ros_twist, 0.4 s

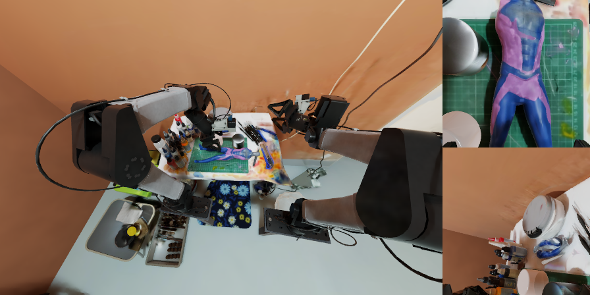R 367 -112 193, 63 75 -19, 20 -39 -90, 87. L 256 102 122, 4 -43 -90, -100 -10 0, 80. Camera -81 -1 548, 57 17 -80, 17 -98 -9

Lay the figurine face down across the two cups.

right_twist: {linear: {x: 0.004, y: -0.025, z: 0.020}, angular: {x: 0.31, y: -0.04, z: -0.17}}
right_gripper: {position: 0.088}
left_twist: {linear: {x: 0.000, y: 0.001, z: 0.001}, angular: {x: 0.00, y: -0.01, z: 0.00}}
left_gripper: {position: 0.080}
